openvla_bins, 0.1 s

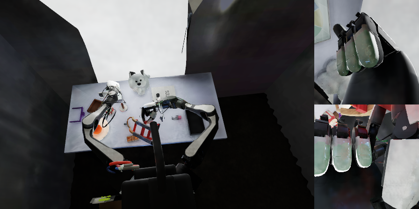R -79 121 1245, -47 77 -43, 85 27 -44, 14, tips 31 85 66, 35 48 73, 15 70 -3, 30 67 -19, 44 66 -31. L -348 -77 1425, -24 49 84, -12 -87 48, 64, tips 5 -120 87, 4 -32 91, 16 -80 19, 36 -79 13, 54 -79 7. Camera 1281, -1 -48 -88

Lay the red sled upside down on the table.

130 127 137 137 129 120 0 128 128 128 128 128 128 128 128 128 128 128 128 128 128 128 128 128 128 128 128 128 180 128 128 128 128 128 128 128 128 128 128 128 128 128 128 128
